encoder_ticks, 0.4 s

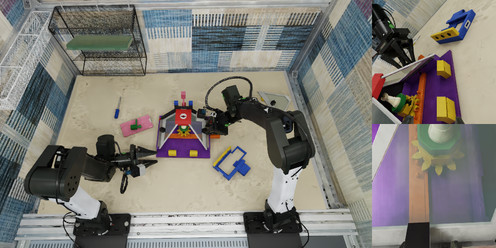R joints 17 113 74 -35 -34 -64, 368 -95 58, 5 60 -80, 100 -8 0, 33. L joints -5 95 15 45 73 83, 228 124 91, 15 -97 -17, -68 2 -73, 32. Camera -102 -11 898, 51 1 -86, -1 -100 -2
2240,3333,2895,1652,1664,1321,33,1991,3124,2215,2556,2880,2994,32

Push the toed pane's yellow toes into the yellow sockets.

2218,3287,2915,1567,1643,1280,34,2042,3077,2255,2355,2850,2894,32
